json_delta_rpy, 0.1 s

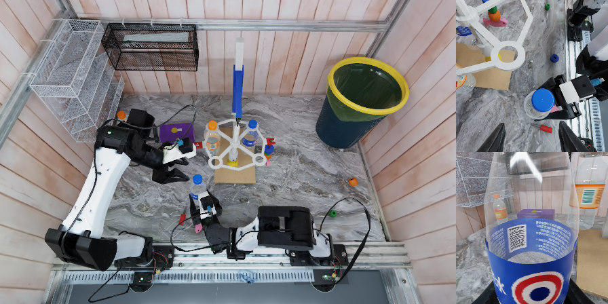R 180 114 122, 92 39 -1, 39 -92 -8, 51. L 200 144 272, 0 -69 -72, -99 -10 10, 51. Camera -130 20 947, 50 -1 -86, -1 -100 1

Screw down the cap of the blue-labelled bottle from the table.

{"right": {"grip": 0.12}, "left": {"position": {"x": -1.3, "y": -2.4, "z": 0.7}, "rotation": {"roll": -0.1, "pitch": -1.1, "yaw": -1.6}, "grip": 0.55}}
